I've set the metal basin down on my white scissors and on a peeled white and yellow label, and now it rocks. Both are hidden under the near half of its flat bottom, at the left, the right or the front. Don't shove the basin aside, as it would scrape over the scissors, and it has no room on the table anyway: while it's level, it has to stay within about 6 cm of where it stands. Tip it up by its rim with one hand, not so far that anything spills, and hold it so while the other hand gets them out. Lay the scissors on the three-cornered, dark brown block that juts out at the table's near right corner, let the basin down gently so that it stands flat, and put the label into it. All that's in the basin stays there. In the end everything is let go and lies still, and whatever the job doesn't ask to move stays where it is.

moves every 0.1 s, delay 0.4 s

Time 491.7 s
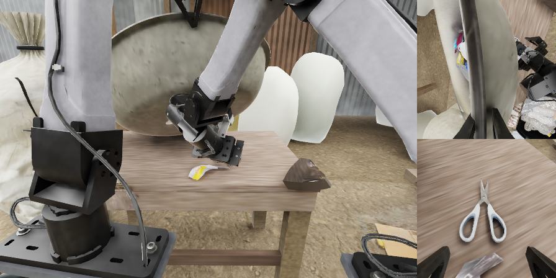C520 R510565393538563568589497454088 L489479394519590539516536408017

R498499501
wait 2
R502502508
R505506516500501501500
R507512522
R508516528
R505514526
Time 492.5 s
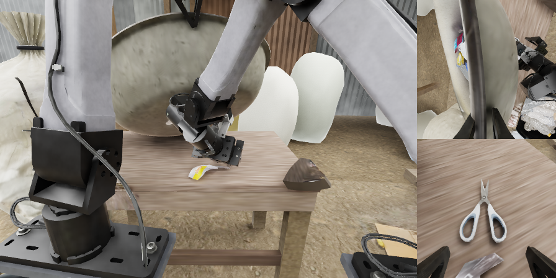C520 R510565393537563568589497454088 L489479394519590539516536408017

R499512522501500503500
R495506515502499503500
R495505509
R497504505499499502495
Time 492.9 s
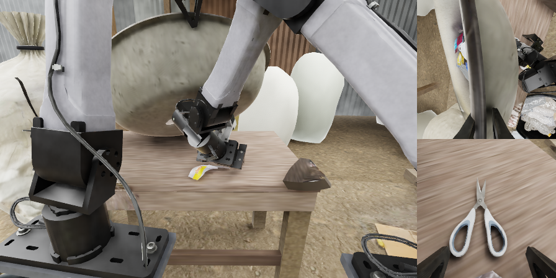C520 R514570398540563567588494453088 L489479394519590539516536408017

R498504504498499502495
R498504503498499502490
R498504503498500502490
R499504503498500501490
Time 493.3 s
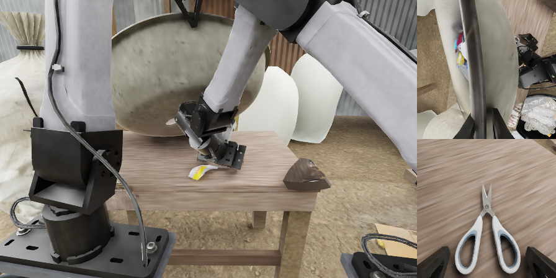C520 R513571401539561569588497452087 L489479394519590539516536408017

R500504502498500501490
R502503499498500500490
R502503498498500500490
R502503498499500499490
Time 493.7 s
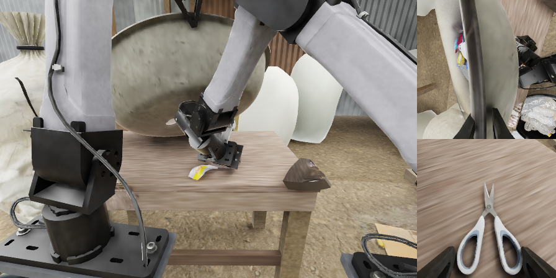C520 R512571402538562569588498453073 L489479394519590539516536408017

R502502498499500499490
R502502497499500499490
R502502497499500499490
R502502497499500499490
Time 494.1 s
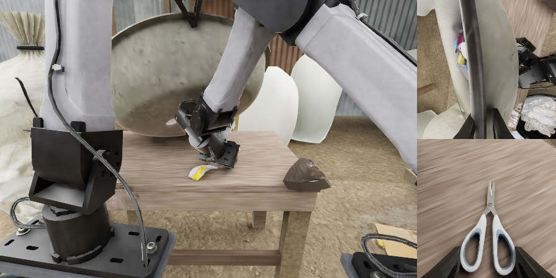C520 R512571403537562569588499453058 L489479394519590539516536408017

R502502497499500499495
R502502497499500499495
R502495496499500499495
R503487494499500499505
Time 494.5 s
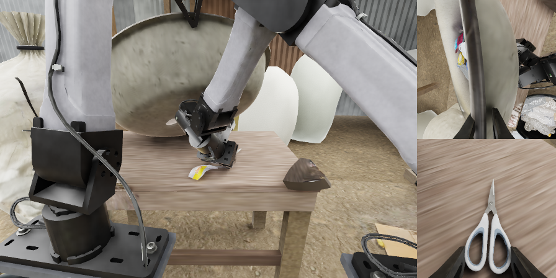C520 R512571403537562569588499453051 L489479394519590539516536408017

R504479488
R506470482
R505466481
R500463485
R495464496505500504500
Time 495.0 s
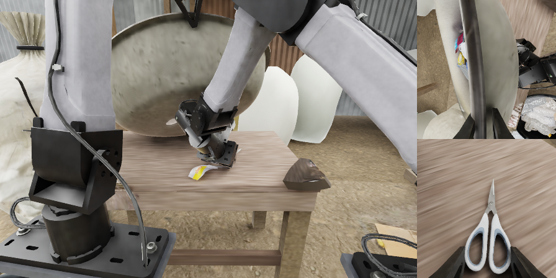C520 R512571403537563569588499453051 L489479394519590539516536408017

R491466502508501505500
R488469506509501506500
R488471506509501506500
R488471507509501506500
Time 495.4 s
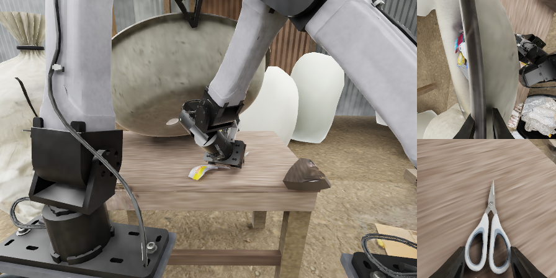C520 R518570395541566563588489454051 L489479394519590539516536408017

R488471507509501506500
R490473507508500505500
R494479506506500504500
R498489504504501502500
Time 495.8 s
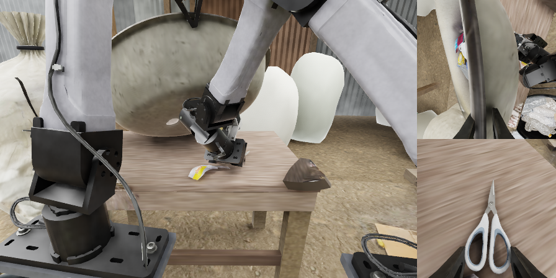C520 R518569395541566563588489454051 L489479394519590539516536408017

R500497502
hold
hold
hold
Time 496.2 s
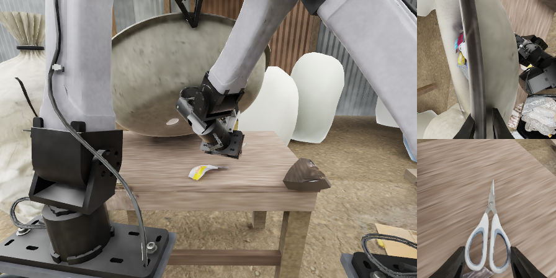C520 R515562396538564567588496453051 L489479394519590539516536408017

hold
hold
R501502500
R501502500
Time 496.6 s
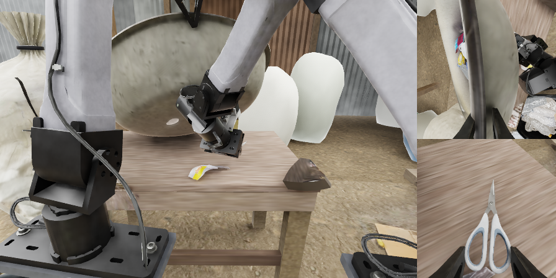C520 R515561396538564567588497453051 L489479394519590539516536408017

R501503500
R501503500
R510502494500499500500
R519501489
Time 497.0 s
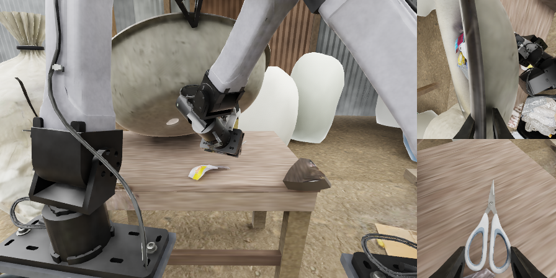C520 R515561397538563568588498452051 L490479395519590539516536408017

R534497481502497500500
R541485482505496502500
R549477483508495504500
R550475484509493506500
R549477483510491506500
R547478483510490506500
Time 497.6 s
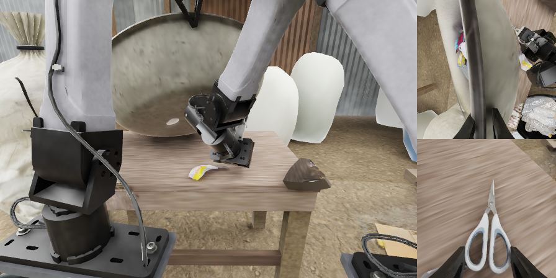C520 R524565388540564566588493453051 L490479395519590539516537408017

R540479487510489506500
R535479491510488506500
R519489500506488505500
R506499506503489503500
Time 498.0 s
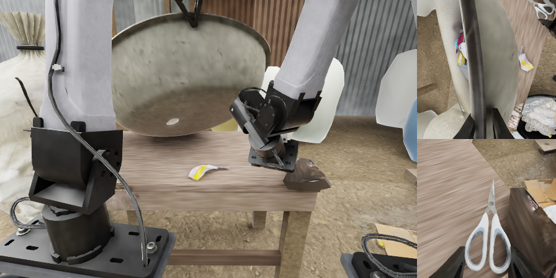C520 R546562377540562568588495453051 L490479395519590539516537408017

R493507513500489502500
R490514511497491501500
R489517508496493501500
R486512511497494502500
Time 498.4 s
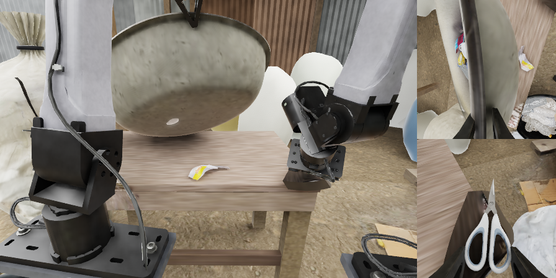C520 R562560369537561571589499455051 L490479395519590539516537408017

R486504515500495503500
R487499516502495503500
R489501511501495503500
R490502509500496503500
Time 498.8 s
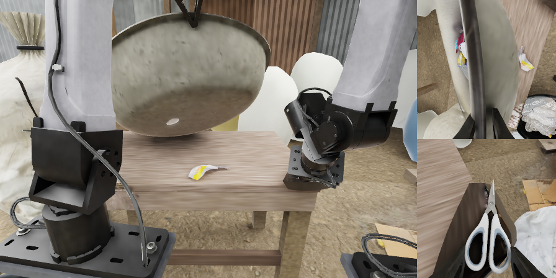C520 R562564369534563569591496459051 L490479395519590539516537408017

R490501509500496503500
R490501509501496503500
R491501508500496502500
R493501505500497501500
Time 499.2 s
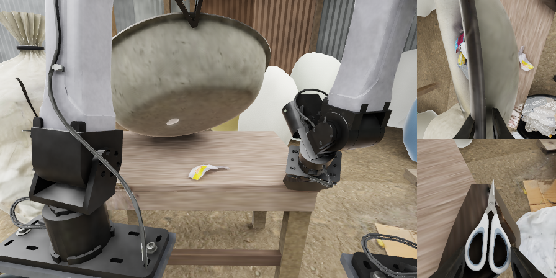C520 R561565370534563570591496459051 L490479395519590539516537408017

R496499504
R498500502
hold
hold
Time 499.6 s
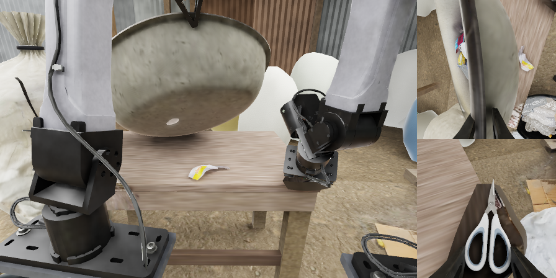C520 R560565372531564570592498461051 L490479395519590539516537408017

hold
R500499500500500500522
R500499500500500500522
R500499500500500500513
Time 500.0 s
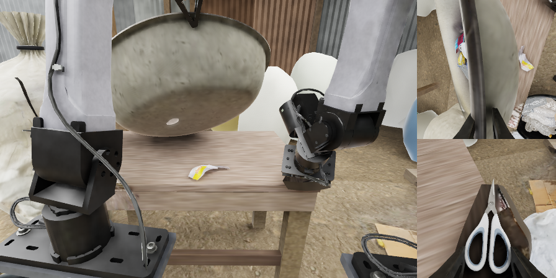C520 R559565372530564571593498462051 L490479395519590539516537408017

hold
hold
hold
R501487500
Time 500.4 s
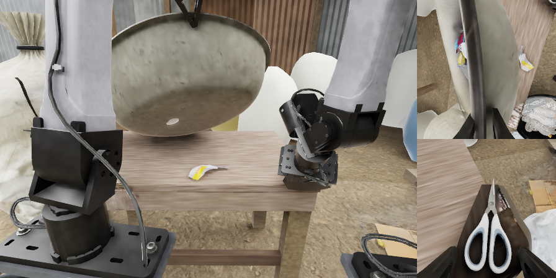C520 R559565372530564571593498463071 L490479395519590539516537408017

R501475500
R488466501500502501500
R475464501498503501500
R454484497494507501500
R446503490491512500500
R443517486489517500500
